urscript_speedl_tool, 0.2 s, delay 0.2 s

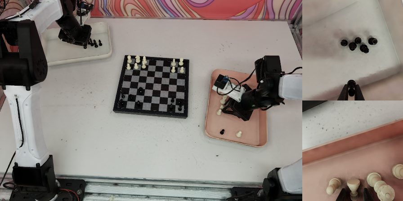R 242 692 402, -43 86 26, 52 0 85, 21. L -264 646 660, 6 95 30, 97 1 -22, 7. Camera 708, -1 85 53, 100 1 0

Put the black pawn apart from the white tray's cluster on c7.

speedl(in_tool([0.000, 0.000, 0.000, 0.00, 0.00, 0.00]), a=5) # right
rq_move(193) # right
speedl(in_tool([-0.027, 0.112, -0.062, -0.03, 0.01, 0.01]), a=5) # left
rq_move(255) # left
